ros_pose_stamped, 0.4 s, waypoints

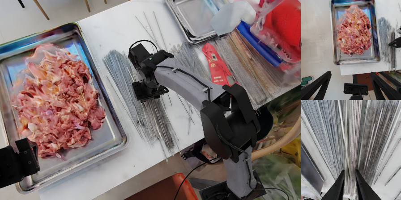R 403 -51 28, 0 21 -98, 2 -98 -21, 26. L 276 278 306, 46 1 -89, 2 -100 0, 92. Camera 154 12 751, 31 -11 -94, -32 -95 1
right_pose: {position: {x: 0.4034, y: -0.0515, z: 0.0283}, orientation: {x: -0.994, y: -0.010, z: -0.001, w: 0.108}}
right_gripper: {position: 0.0256}
left_pose: {position: {x: 0.2757, y: 0.2777, z: 0.3058}, orientation: {x: -0.972, y: -0.010, z: -0.236, w: 0.005}}
left_gripper: {position: 0.0920}

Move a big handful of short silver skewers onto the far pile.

right_pose: {position: {x: 0.3974, y: -0.0529, z: 0.0127}, orientation: {x: -0.994, y: -0.008, z: 0.020, w: 0.103}}
right_gripper: {position: 0.0247}
left_pose: {position: {x: 0.2757, y: 0.2777, z: 0.3059}, orientation: {x: -0.972, y: -0.009, z: -0.236, w: 0.005}}
